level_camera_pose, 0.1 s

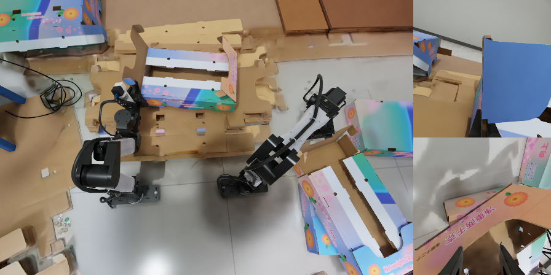R 455 825 325, 45 88 -11, 89 -46 -4, 40. L -260 791 529, 2 -13 99, 95 -30 -6, 3. Camera 1017, 3 93 36, 100 -3 0
R614706331545588489589454496040 L435698382502487599595470494003

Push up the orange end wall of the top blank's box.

R609702327530595503595469507041 L435697382501488599595470495000
